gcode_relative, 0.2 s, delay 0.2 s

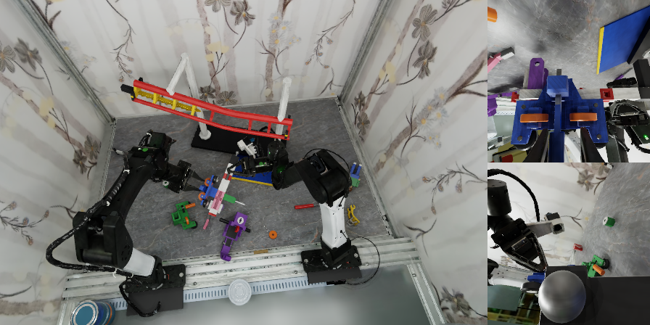R 324 14 138, -4 100 -4, 32 -2 -95, 19. L 263 127 171, -6 -67 -74, 80 -48 37, 29. Camera -129 -4 961, 50 -3 -86, -10 -99 -2

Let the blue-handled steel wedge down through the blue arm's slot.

T1 G91 G1 X0.0 Y0.0 Z0.0 A0.0 B0.0 C0.0 S3.9
T2 G91 G1 X0.8 Y0.6 Z0.2 A0.0 B0.0 C0.0 S30.4
